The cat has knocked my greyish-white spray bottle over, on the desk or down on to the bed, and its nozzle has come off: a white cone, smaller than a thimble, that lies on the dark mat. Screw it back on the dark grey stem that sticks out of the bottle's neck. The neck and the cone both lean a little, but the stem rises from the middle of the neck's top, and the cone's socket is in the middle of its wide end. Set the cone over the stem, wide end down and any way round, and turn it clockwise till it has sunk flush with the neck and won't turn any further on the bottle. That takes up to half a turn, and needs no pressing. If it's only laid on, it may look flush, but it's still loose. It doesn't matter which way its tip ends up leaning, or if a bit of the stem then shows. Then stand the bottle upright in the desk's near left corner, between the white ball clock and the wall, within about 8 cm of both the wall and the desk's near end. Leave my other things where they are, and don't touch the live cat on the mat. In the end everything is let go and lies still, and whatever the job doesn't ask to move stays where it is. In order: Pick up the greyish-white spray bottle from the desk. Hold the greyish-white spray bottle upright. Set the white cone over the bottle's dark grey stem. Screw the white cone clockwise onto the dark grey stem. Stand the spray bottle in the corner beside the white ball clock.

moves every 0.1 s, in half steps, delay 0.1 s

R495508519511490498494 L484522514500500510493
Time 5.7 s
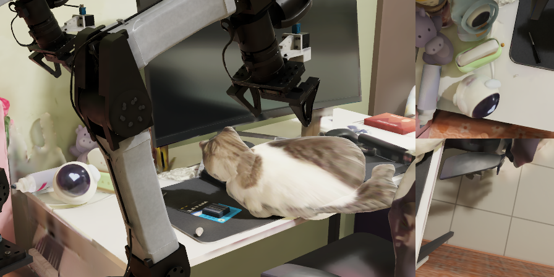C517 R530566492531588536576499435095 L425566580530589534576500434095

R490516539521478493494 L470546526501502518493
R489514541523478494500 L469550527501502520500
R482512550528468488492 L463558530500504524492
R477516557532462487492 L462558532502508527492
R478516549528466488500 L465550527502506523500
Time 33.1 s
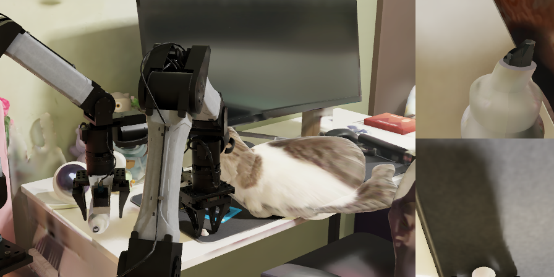C517 R500639536500600499585501553037 L443635548500600500401500486071

hold
hold
R500500500500500500495 L500500500500500500460
R500500500500500500495 L500500500500500500460
R500500500500500500490 L500500500500500500475
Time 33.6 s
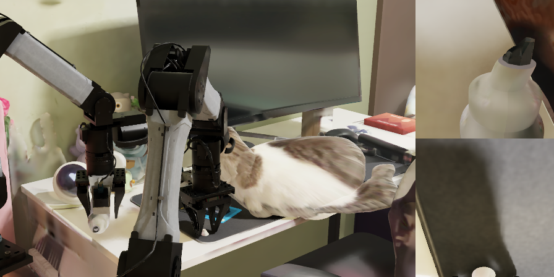C517 R500639536500600499585501553035 L443635548500600501401500486047

R500500500500500500490 L502500500500500500487
R500500500500500500490 L500500500500500500487
R502500500500500500490 L500500500500500500488
R502500500500500500490
R500500500500500500491
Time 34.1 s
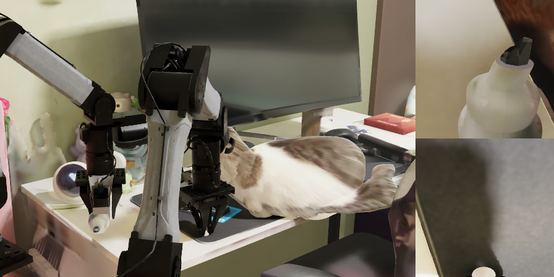C517 R500639536500600499585501553017 L443635548500600501401500486041

R500500500500500500493
R500500500500500500493
R502500500500500500495
R500500500500500500505
R502478498 L502468498
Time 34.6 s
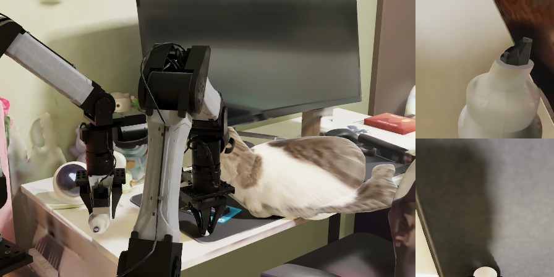C517 R500639536500600499585501553015 L443635548500600501401500486041

R503458496 L502438498498500498490
R503440496 L511424492491492491490
R503430494 L520418487487486480490
R502426488502494500500 L526430476480478471490
R501426484502492500500 L531442469473474463490
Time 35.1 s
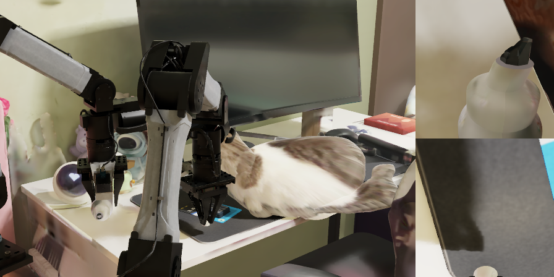C517 R500632537500600499585501553015 L445627549504600498402503483041

R500432478502486502500 L542446466470470459490
R498438475504482503500 L548446467469468454490
R498442473503478505500 L554448468469466451490
R498442475505478505500 L555448470470466449490
R498442475505476507500 L557446475472466449490
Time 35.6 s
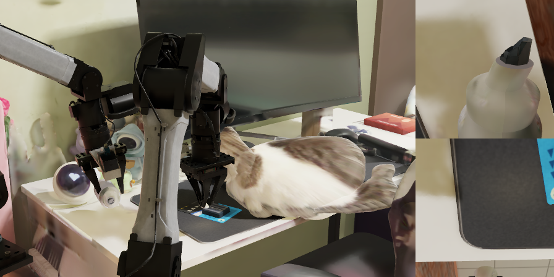C517 R500622534500600500580500560015 L450621544525596486409519464041

R496442477507476507500 L560442479472466447490
R493442479507476507500 L564442482474466445490
R493442479507476507500 L565440484476466446490
R491442478507476507500 L567440486477468444490
R492442476507476509500 L569436489477468442490
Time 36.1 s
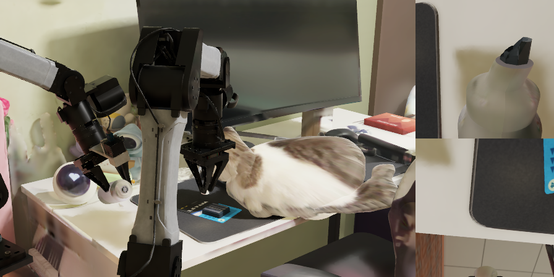C517 R500613531498600502571500571015 L455616541549585482424532443041

R492442474507474509500 L571434487477468440490
R492442476507474509500 L573430489480468438490
R492444474507474509500 L575426490480468436490
R490444474507476509500 L577422490480468434490
R490444472507476509500 L574420492480466434490
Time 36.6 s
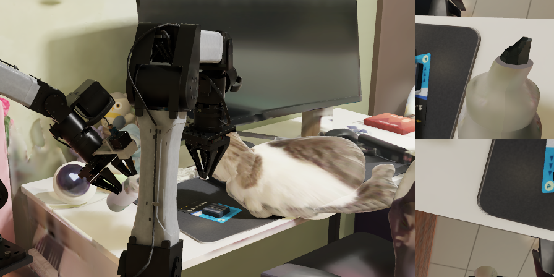C517 R499604529495600505560500580015 L462615538571569486448538424041

R490444474507476507500 L572416493480464434490
R488444474507474507500 L569414499481462432490
R488446472507474509500 L568410503481460430490
R486448471505476509500 L566406503479460428490
R486450471505476509500 L564402504477460427490
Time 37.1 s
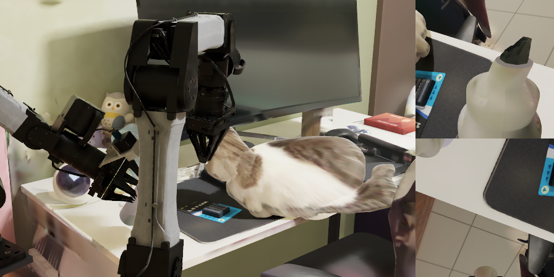C517 R499595526492599507548498588015 L469615533586551494473535410041

R478456472505480509500 L560400504476458425490
R472462471505482509500 L558396503474458423490
R464470472503488507500 L559406487470462424490
R457476475503490507500 L560414477464464423490
R453482478503494507500 L552426476472472437490
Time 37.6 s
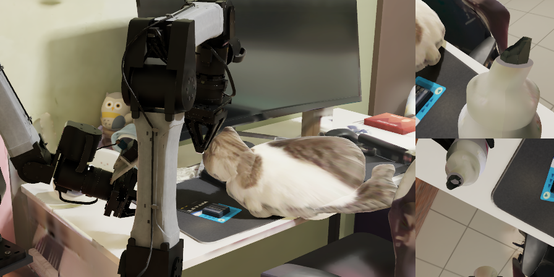C517 R497589522489599507540497592015 L477618528594534506498525403041

R453490480503496507500 L535440483477480452490
R458500481501500506500 L522456491481488467490
R464508484499502506500 L517456497486492473490
R467514491501502506500 L515456496490496476490
R474520496503502505500 L513458496493498481490
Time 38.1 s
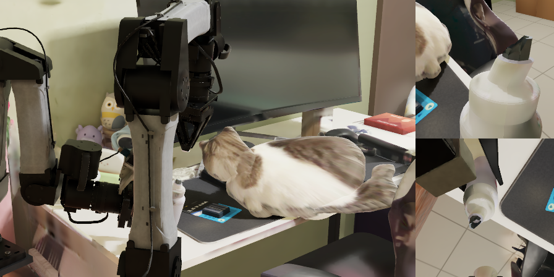C517 R490587520489599507536497593015 L481618525597522513509516402041

R480522499503502505500 L513458496493498481490
R485520504505504505500 L511458496495500481490
R487518504505502505500 L511458494495500481490
R487516504505502505500 L511458496497500481490
R486516502505502505500 L511458498497500481490
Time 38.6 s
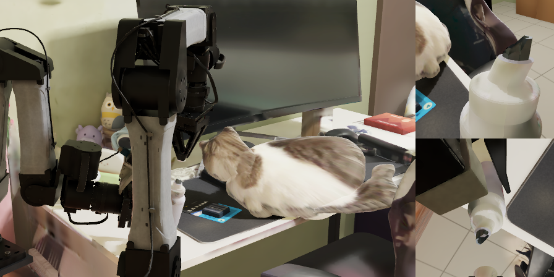C517 R489592519488599506536498593015 L482618524597521513510514401041

R486514502505502505500 L510464502499500484490
R486510502503502505500 L506474501500498488490
R488504502505502505500 L504486503501500494490
R488500502503502505500 L500494502
R490500500
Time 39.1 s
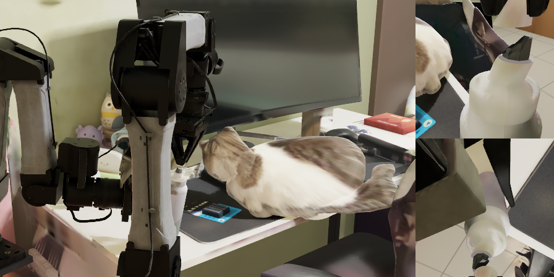C517 R488594519489599507537498593015 L483613524598513512511512401041

R488500498
R490500498
R490500498
R492500499
R496500499
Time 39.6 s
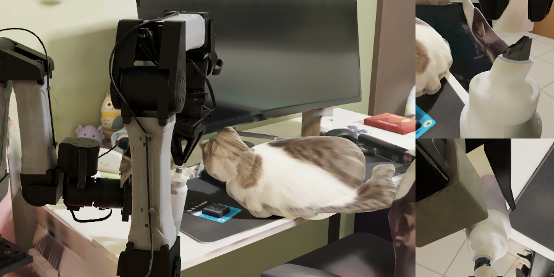C517 R487594519487599507537498593015 L483613524598513512511512401041

hold
hold
L500504500
L500504500
hold
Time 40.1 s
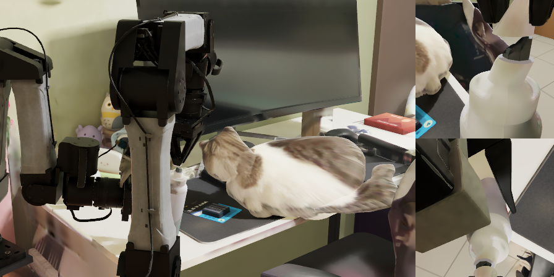C517 R487594519486599508538498593015 L483613524598513512511512401041

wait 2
R504500499
R507500497
R507502497
R507504497
R506508499
R506512501
R504514501
R504516503
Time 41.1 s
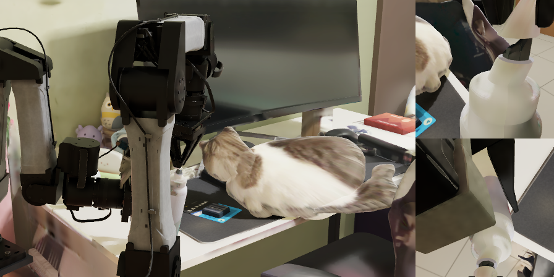C517 R487595519486599508538498593015 L483614524598515512511513401041

R504516503 L500494498
R501518504 L502490498
R502516502 L502488498499500494490
R502512502 L502486500499500494490
R504510503495530503500 L502484500499500492490
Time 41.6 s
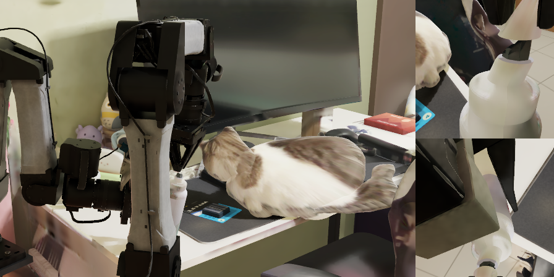C517 R487597519487599509538497593015 L483615524598517512510513401041

R502510500491564507500 L502484500499500492490
R502510500487592508500 L502484498499500492490
R500510500484606510500 L502484500499500494490
R502510500482614511500 L502484500499500494490
R502510500482616511500 L502486500
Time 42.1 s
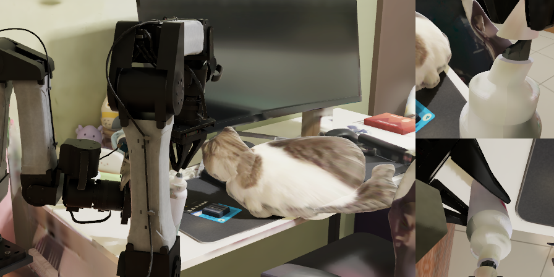C517 R487597518487599510571502570015 L483615524598516512510513401041

R500510500482618511500 L500486498
R500510500482618513500 L500488500
R498510500482620513500 L500488500
R498512502482620513500 L502490500
R495510503482620513500 L500494500
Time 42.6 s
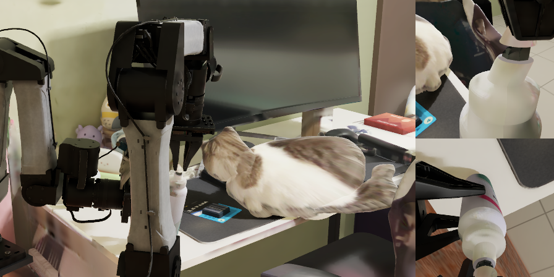C517 R487597517487599510599512507015 L483614524598514512511513401041

R497510504482620511500 L500502502
R497510504482618511500
R499510504482618511500
R499510504480618511500
R499510504480618511500
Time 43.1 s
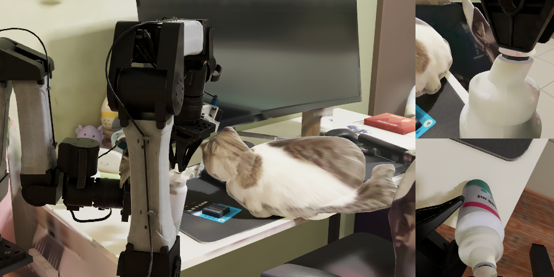C517 R485597517486599510578517440015 L483613524598513512511513401041

R501510504480618509500
R501510504480618509500
R501510504480618509500
R501510504478618509500
R503510505478618509500
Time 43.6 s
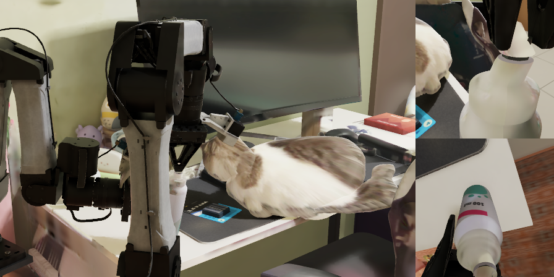C517 R485597518486598511518513403015 L483613524598513512510513401041

R503510505478618511500 L500504500
R503510505478618511500 L500506502
R503510505478618511500 L500506502
R504510503481586507500 L500508502
R504510503485554504500 L500508500
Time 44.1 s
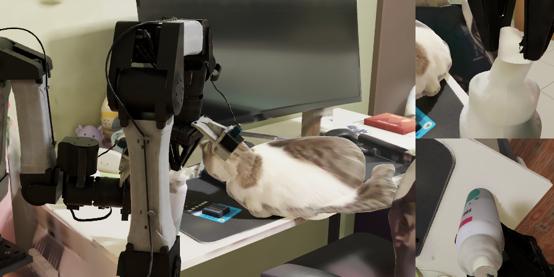C517 R484596519486598511451503413015 L483612524599513512510512401041

R504510503488528500500 L500508500
R504510501490514498500 L500508500
R504510501492508499500 L500508500
R504510501492504499500 L500508500
R502510500492502499500 L500508500
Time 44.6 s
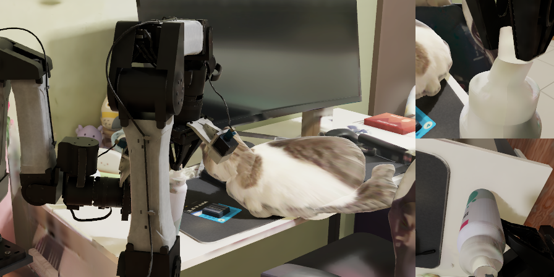C517 R484597520486598510436499423015 L483613524598513512511512401041

R502508500 L500506500
R500504498
R501502496
R501502496
R501502496
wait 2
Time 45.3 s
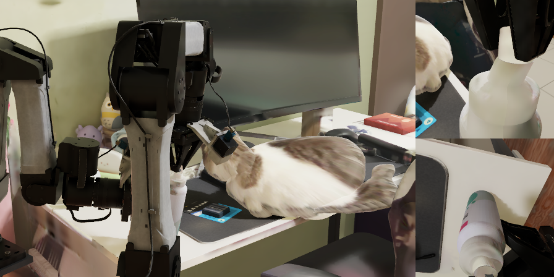C517 R484597520486599509436498423015 L483613524598514513511512401041

hold
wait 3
R501498496
R501494496
R502494498500500498514
R502496498500500498512
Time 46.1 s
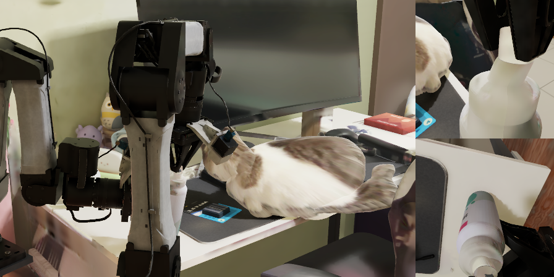C517 R484597520486599508436497423017 L483613524598514512511512401041

R502496500502500498508
R505496507 L500504502
R505496507 L500504502
R503496507 L500504500
R505496507511454496500 L500504500
R505496505515406492500 L500504500
R503496505520368489500 L500504502
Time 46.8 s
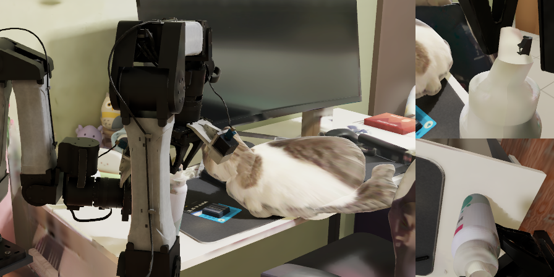C517 R484598519487599506444498417027 L483613524598513512511513401041

R503496505522348487500
R503496505524338488500
R503496505524332488500
R501496504524330488500
R501496504526328488500
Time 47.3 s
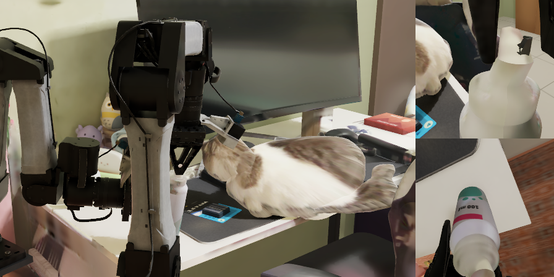C517 R485598518487599506530510405027 L483613524598513512511513401041

R501496504527328486500
R501496504526328488500
R501496504520374491500
R501496504515422494500
R501496504511458498500
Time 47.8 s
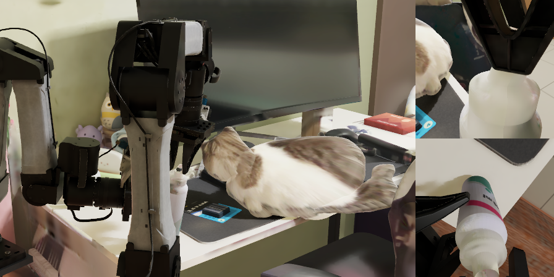C517 R486598518487599506594514468027 L483613524598513512511513401041

R501496504508478501500
R499496506506488501500 L498504500
R499496506506494503500 L498504500
R499496506506498503500
R499496504
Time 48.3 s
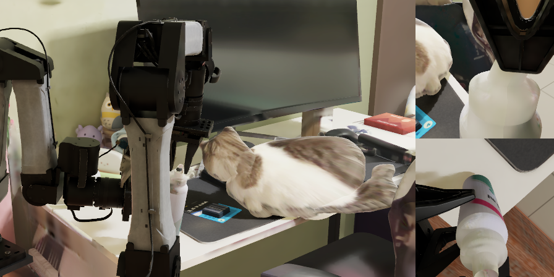C517 R486598518488599506598513482027 L483613524598513512511512401041

R499496504
R497496504
R497496504
R497496504
hold
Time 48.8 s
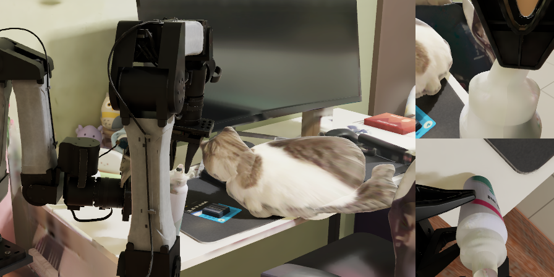C517 R486597518487599508597514483027 L483613524598513512511512401041

hold
hold
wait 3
R500500500500502500495
R500500500500502500495
R500500500500502500490
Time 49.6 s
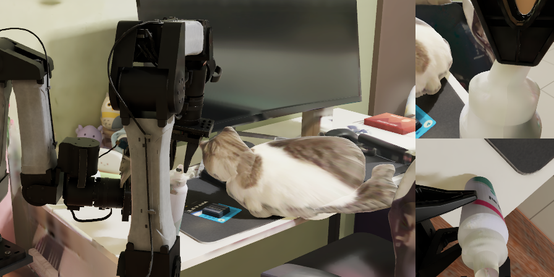C517 R486597518487599508597515482024 L483613524598513512511512401041

R500500500500500500490
R500500500500500500491
R498500500500498500493
R498500500500498500495
R498500500500500500495
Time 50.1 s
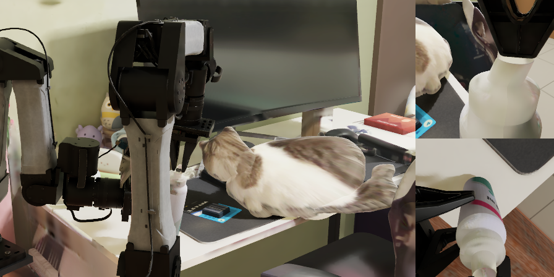C517 R486597518487599508597514482016 L483613524598513512511512401041

R500504500500500500505
R500506500
R500506500498522502500
R500504500493546505500
R500504500491566507500
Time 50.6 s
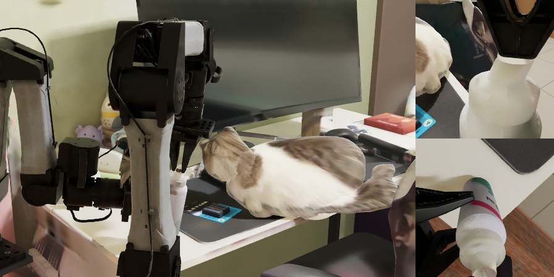C517 R486598518487599508596515477016 L483613524598514512511512401041

R500504500489576506500
R500504500489580508500
R500504500489584508500
R502504500487586508500
R500504500487588508500
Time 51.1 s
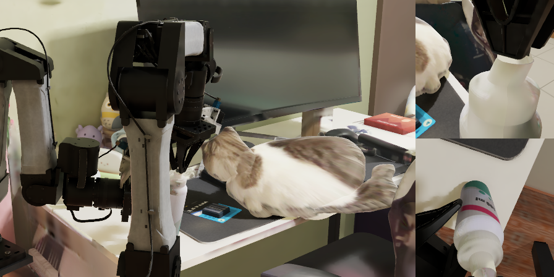C517 R486598518487599508577515438016 L483613524598514512510512401041

R500500500500500500500
R500500500500500500500
R500500500500492498500
hold
hold
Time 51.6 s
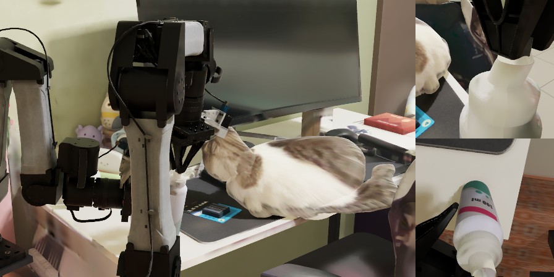C517 R485597518486599508567515427016 L483613524598514512510512401041

R502500500498518502500
R502500500495538503500
R502500500495536503500
R500500500496528501500
R500500500496518501500
R502502500498514500500
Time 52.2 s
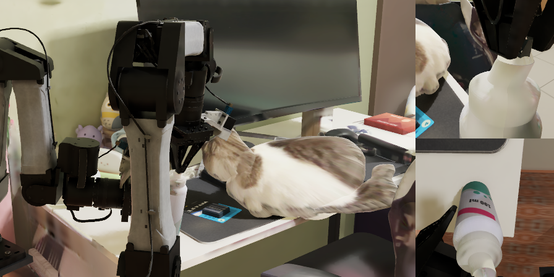C517 R485597518486599508558515420016 L483613523598514511510512401041

R502502500498512500500
R502500500498510500500
R502502498498508500500
hold
hold
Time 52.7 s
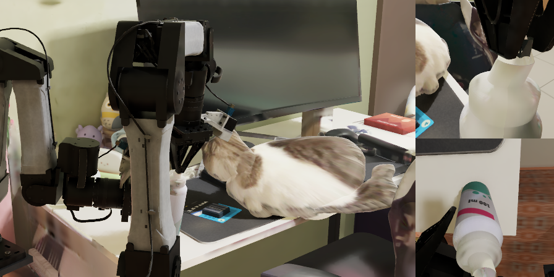C517 R485597518486599508554514417016 L483613523598514511510512401041

hold
hold
R500500500500494500500
R500500500500488498500
R500500500500488498515
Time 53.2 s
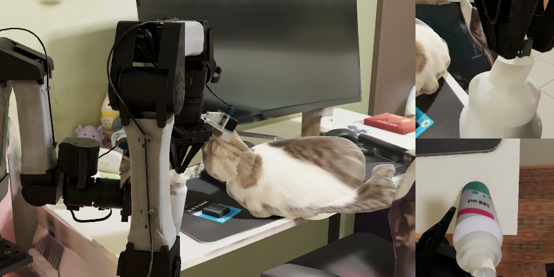C517 R485597518486599508553514416016 L483613523598514511510512401041

R500500500502488498515
R502500500502490498510
R502500500502490498500
R500500500500490498500 L501498496
R500500500500490498500 L501498496
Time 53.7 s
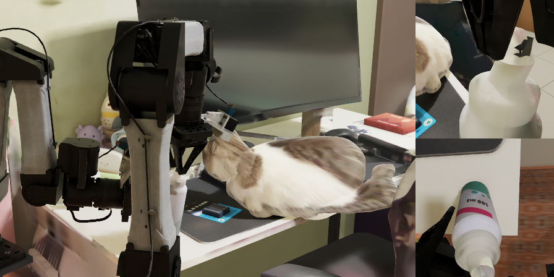C517 R485597518486599508553515417029 L483613524598514513511512401041

R505476497500490498500 L501498496
R509450493500492500500
R532440479502496490500
R551448460501498482500
R553472450495498479500
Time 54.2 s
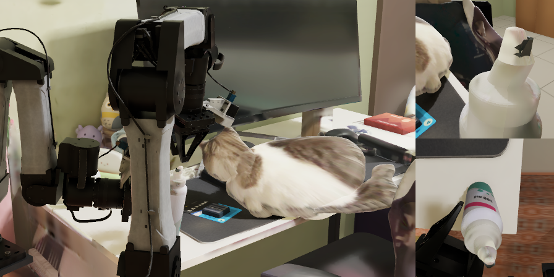C517 R487591518488599511556516419029 L483613524598514513511512401041

R561476445498498473500 L497496508500488498490
R570480444499498469500 L493494517501478496490
R580484442499500465500 L492494525499468494490
R562490455499498471500 L492494525499472494490
R560490455498498473500 L492496523497468491490
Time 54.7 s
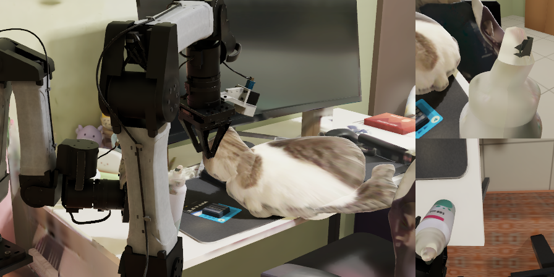C517 R499586508504599513556509418029 L482613525597513520518514403041

R562490455498498473500 L491494519497464491490
R566488452500498474500 L492494513496464489490
R554488464500496476500 L491490517496468489490
R533492483501496484500 L491494519496464489490
R518498499500496490500 L490496515494460489490
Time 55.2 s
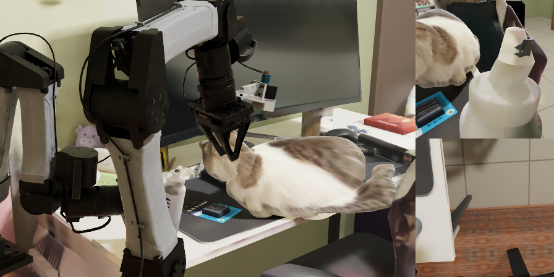C517 R509584499517598514557502418029 L482614526593511536534514407041

R514502504499498494500 L490496513494456487490
R512502504 L487496518494452487490
R510502502 L481496527494446485490
R510502502 L477496529494442485490
R508500501 L473498528494442487490
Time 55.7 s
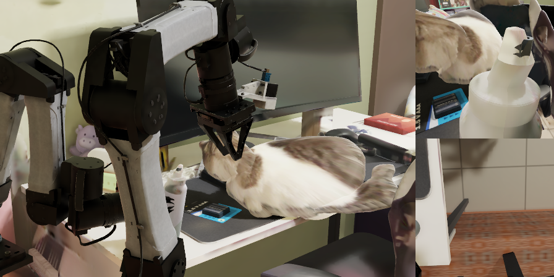C517 R510584498519597514558500418029 L482614526582506556555511417041

R506500503 L471498530494442487490
R504500503 L469504529496440489490
L467514529497440495490
L470524522498454498490
L473532516500466500490
